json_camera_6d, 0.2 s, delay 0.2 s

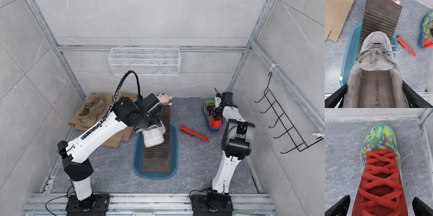R 356 27 1031, 3 8 100, 100 4 -3, 91. L -59 83 716, 16 27 95, 95 -30 -7, 77. Camera 899, 1 -65 -76
{"right": {"position": [0.356, 0.027, 1.031], "rotation": [0.043, -0.996, 0.077, 0.999, 0.041, -0.032], "gripper": 0.091}, "left": {"position": [-0.059, 0.083, 0.716], "rotation": [-0.270, -0.914, 0.303, 0.950, -0.304, -0.072], "gripper": 0.077}}

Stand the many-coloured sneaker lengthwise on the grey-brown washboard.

{"right": {"position": [0.358, 0.035, 1.050], "rotation": [0.050, -0.995, 0.089, 0.998, 0.047, -0.038], "gripper": 0.091}, "left": {"position": [-0.059, 0.083, 0.716], "rotation": [-0.270, -0.914, 0.303, 0.950, -0.304, -0.071], "gripper": 0.037}}
